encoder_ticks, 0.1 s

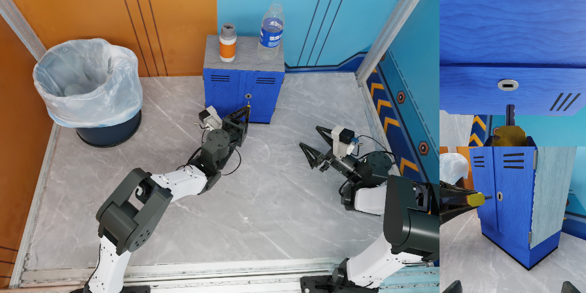R joints -16 104 28 76 -58 1, 392 -269 150, 75 67 0, 67 -75 -1, 75. L joints -42 126 75 51 -10 -90, 477 -84 170, 85 -53 -1, 1 0 100, 23. Camera 2 18 860, 47 -3 -88, -5 -100 0
1866,3233,2371,2913,1391,2059,75,1571,3484,2898,2630,1934,1026,23

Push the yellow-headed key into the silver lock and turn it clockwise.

1866,3233,2371,2913,1391,2059,76,1571,3485,2899,2626,1932,1025,0
